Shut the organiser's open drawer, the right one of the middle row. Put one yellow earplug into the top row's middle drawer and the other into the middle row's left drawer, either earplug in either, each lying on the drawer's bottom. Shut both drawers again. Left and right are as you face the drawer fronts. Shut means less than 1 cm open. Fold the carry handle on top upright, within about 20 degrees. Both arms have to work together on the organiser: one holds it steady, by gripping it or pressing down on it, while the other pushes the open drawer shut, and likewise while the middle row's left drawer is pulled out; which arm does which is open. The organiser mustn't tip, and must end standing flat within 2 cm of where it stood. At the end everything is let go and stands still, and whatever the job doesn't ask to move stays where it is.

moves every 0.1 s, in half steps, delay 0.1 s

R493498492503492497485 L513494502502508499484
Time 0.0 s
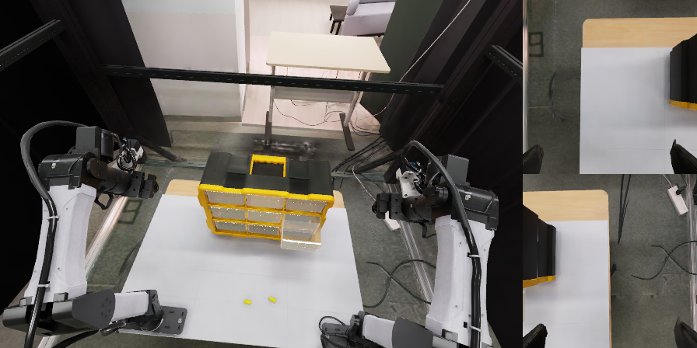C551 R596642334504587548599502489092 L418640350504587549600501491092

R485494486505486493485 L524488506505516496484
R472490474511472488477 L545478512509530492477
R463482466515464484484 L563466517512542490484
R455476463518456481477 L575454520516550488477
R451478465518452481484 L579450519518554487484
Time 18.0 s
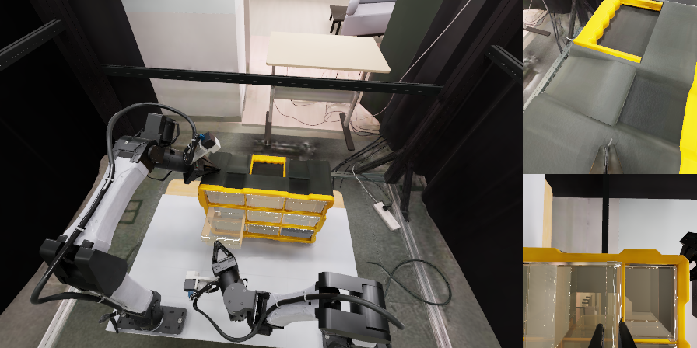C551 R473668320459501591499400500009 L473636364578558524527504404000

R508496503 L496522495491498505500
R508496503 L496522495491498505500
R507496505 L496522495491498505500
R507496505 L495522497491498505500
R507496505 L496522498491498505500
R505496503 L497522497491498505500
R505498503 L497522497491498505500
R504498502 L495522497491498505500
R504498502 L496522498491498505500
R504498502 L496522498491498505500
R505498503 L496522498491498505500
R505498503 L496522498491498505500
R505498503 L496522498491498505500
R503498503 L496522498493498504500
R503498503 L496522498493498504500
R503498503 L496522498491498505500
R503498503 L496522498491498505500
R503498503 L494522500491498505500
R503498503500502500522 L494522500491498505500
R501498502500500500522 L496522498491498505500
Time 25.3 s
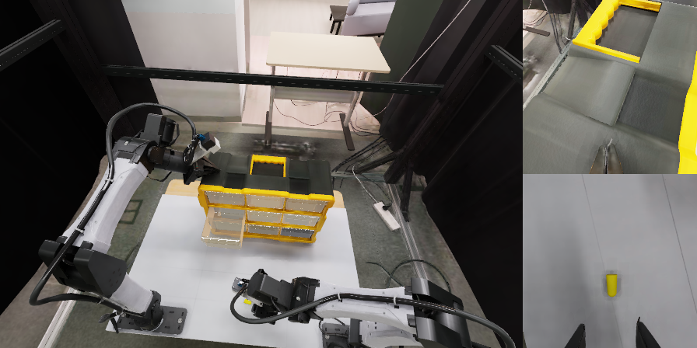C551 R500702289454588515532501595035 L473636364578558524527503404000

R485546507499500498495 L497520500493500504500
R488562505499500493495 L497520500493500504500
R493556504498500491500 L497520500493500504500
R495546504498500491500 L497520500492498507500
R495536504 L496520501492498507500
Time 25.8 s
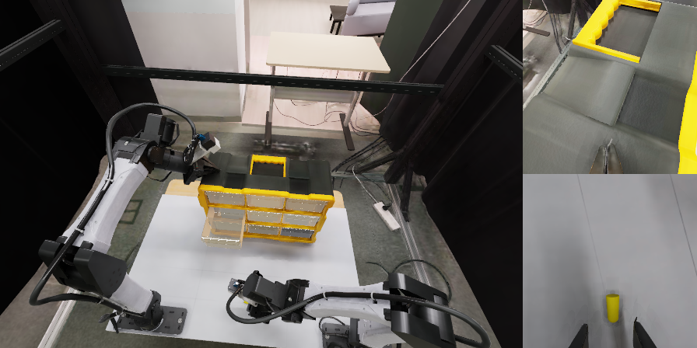C551 R496709290453587515532501595030 L473636364578558524527503404000

R494536502 L496520501494498505500
R495532504 L497520500493500504500
R498530501 L497520500493500504500
R501524502 L497520500493500504500
R503520500 L497520500492498507500
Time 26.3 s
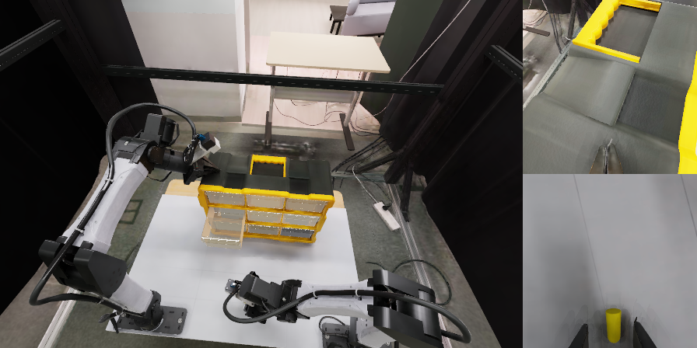C551 R495713290454587515532501595030 L473636364578558524527503404000

R504518502 L496520501492498507500
R504516502 L496520501494498505500
R504516502499500496495 L497520500493500504500
R504516502499500496495 L497520500493500504500
R504514502500500497494 L497520500493500504500
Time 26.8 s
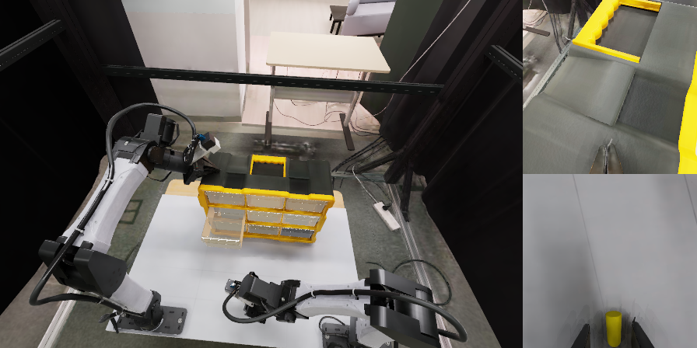C551 R495714290455588515532501595026 L473636364578558524527503404000

R503508500499498498494 L497520500493498504500
R503504500500498500494 L496520501492498507500
R500500500500498500494 L496522501492498507500
R500500500500498500494 L497520500494498505500
R500500500500498500494 L497520500493500504500
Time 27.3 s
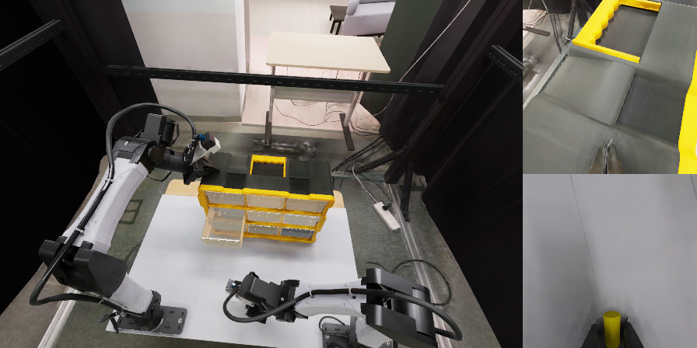C551 R495715290455588514533501595015 L473636364578558524527503404000

R499500498500500500495 L497520500493500504500
R499500498500500500495 L497520500493500504500
R500500500500500500495 L497520500494498505500
R499500498500500500495 L496520501494498505500
L496522501492498507500
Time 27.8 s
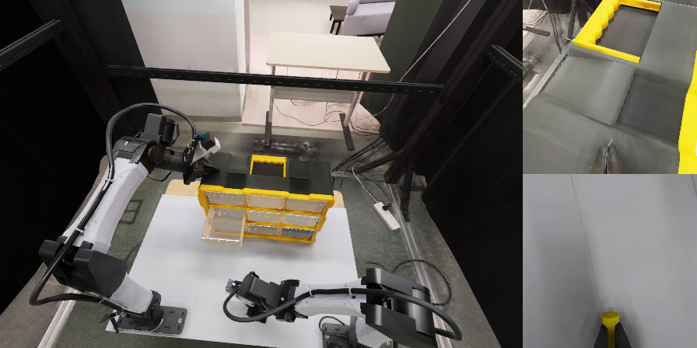C551 R495715290455588514532501595004 L473636364578558524527503404000

L497520500493500504500
L497520500493500504500
R506484498500500500507 L497520500493500504500
R515470495 L497520500494498505500
R517436496 L496522501492498507500
R511404498 L496522501492498507500
R484366509505496512500 L497520500493500504500
R457340521506496516500 L497520500493500504500
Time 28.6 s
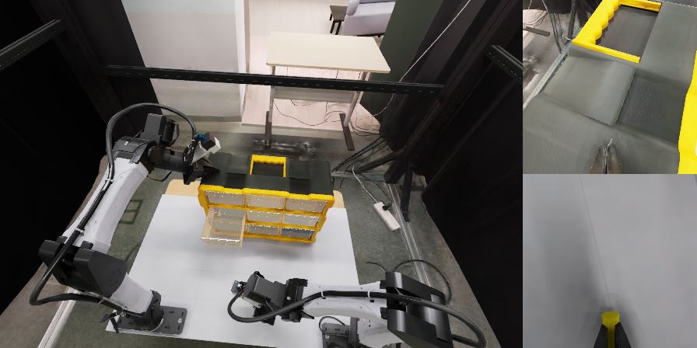C551 R502707288462592512532501595004 L473636364578558524527503404000

R450330525507494518500 L497520500493500504500
R454332524506494516500 L497520500494498505500
R458336525505494515500 L496520501492498507500
R458336531505494515500 L496522501492498507500
R459356554503494513500 L497520500493500504500
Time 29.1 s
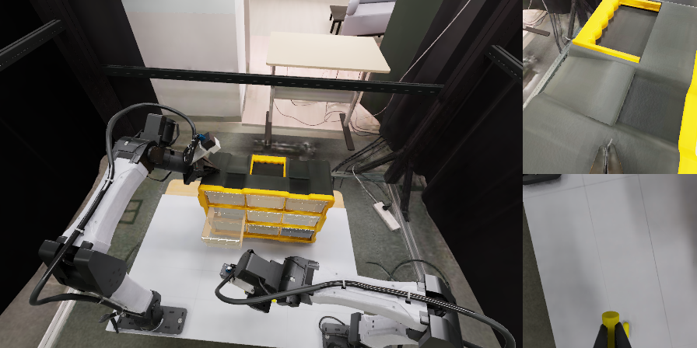C551 R495677293458590512530501596004 L473636364578558524527503404000

R461378574504492510500 L497520500493500504500
R465418585504490507500 L497520500493500504500
R468444583504488507500 L497520500494498505500
R476462579502486506500 L496522501492498507500
R483470551502488506500 L497522500492498507500
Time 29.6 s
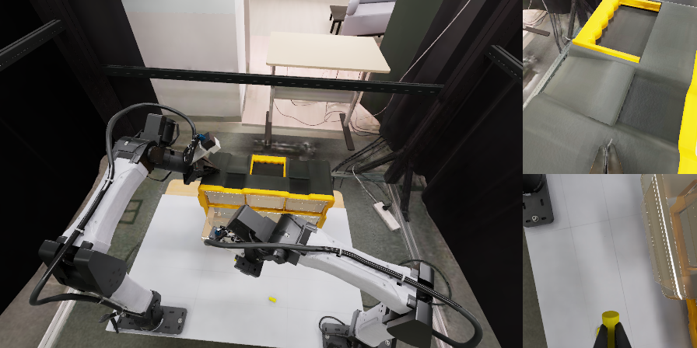C551 R489663310457589512528501596004 L473636364578558524527503404000

R479472552502488506500 L497520500493500504500
R474472559502488506500 L497520500493500504500
R469474574502490506500 L497520500493500504500
R479482550501492504500 L497520500494498505500
R472482535502492506500 L496520501492498507500
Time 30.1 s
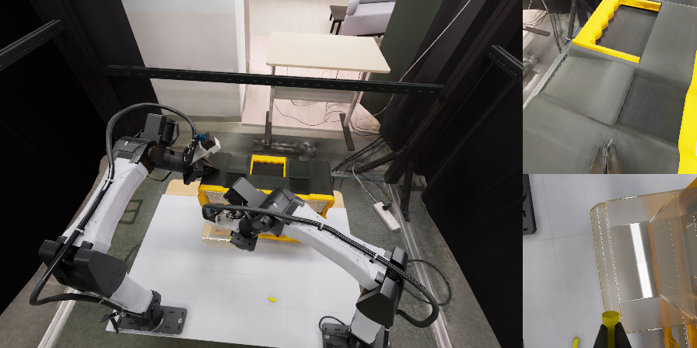C551 R485662323457590510525501597004 L473636364578558524527503404000

R467480526502492506500 L496522501492498507500
R462482530502494506500 L497520500493500504500
R468488527 L497520500493500504500
R477486520 L497520500493500504500
R482482516 L497520500494498505500
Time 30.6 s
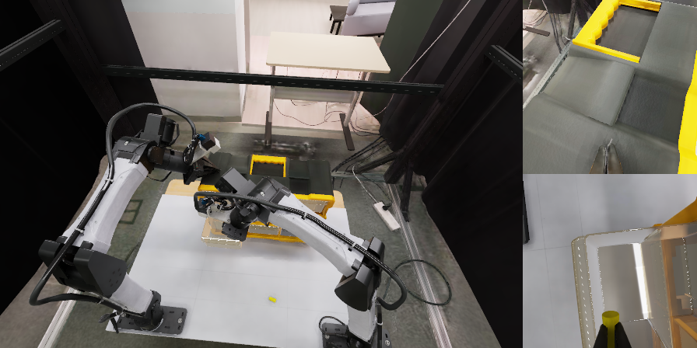C551 R479662328456589509521501598004 L473636364578558524527503404000

R484482512 L496520501494498505500
R482484513 L496522501492498507500
R484486512 L497520500493500504500
R484488512 L497520500493500504500
R482486510 L497520500493500504500
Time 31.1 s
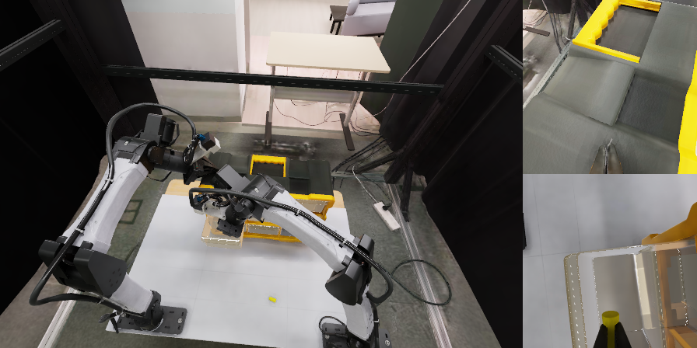C551 R476662330456589509521501598004 L473636364578558524527503404000

R485486507 L497520500494498505500
R491486505 L496522501492498507500
R496486501 L496522501492498507500
R496484501 L497520500493500504500
R496484501 L497520500493500504500
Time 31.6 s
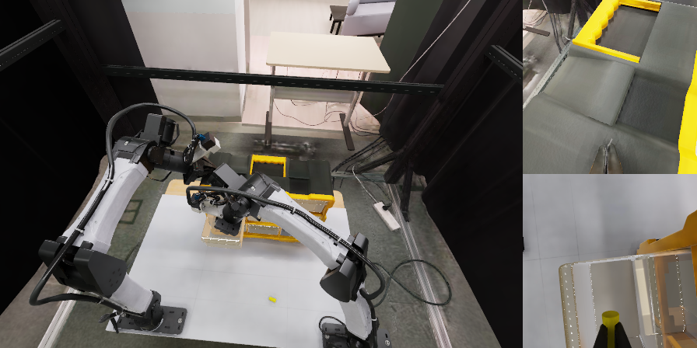C551 R475662331456589509521501598004 L473636364578558524527503404000

R496484501 L497520500493500504500
R497488500 L497520500494498505500
R499494498 L496522501492498507500
L496522501492498507500
L497520500493500504500
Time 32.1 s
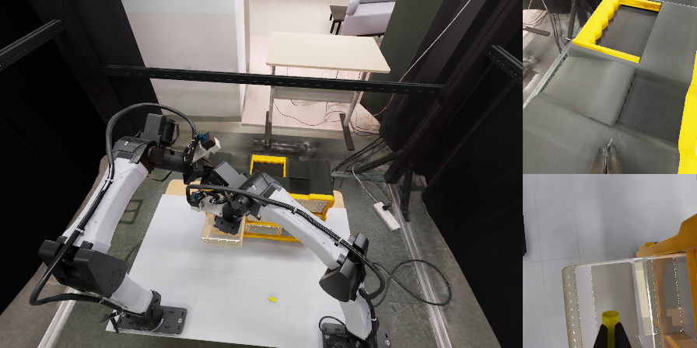C551 R474660331454588509521501598004 L473636364578558524527503404000

L497520500493500504500
L497520500493500504500
L497520500494498505500
L496520501494498505500
R500512500500498497500 L496522501492498507500
R498524501499496496500 L497520500493498504500
R496546501498494491500 L497520500493500504500
R496564501497492487500 L497520500493500504500
R496580498497492484500 L497520500493498504500
R497586497497492481500 L497522500492498507500
R502576499498492483500 L496522501492498507500
